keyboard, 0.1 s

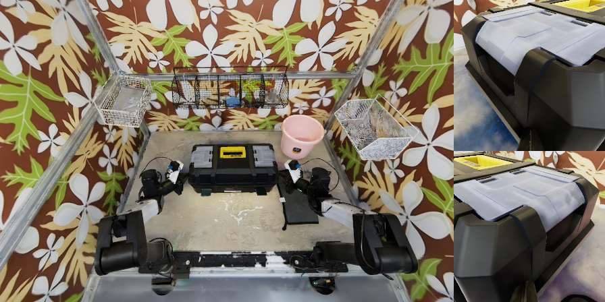R 227 737 445, -66 32 68, 72 3 69, 0. L -194 740 447, 64 32 70, 75 -5 -66, 0. Camera 874, -1 78 62, 100 2 0

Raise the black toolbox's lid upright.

R> a5 r16 w5 q2 L> d5 r17 w5 e2
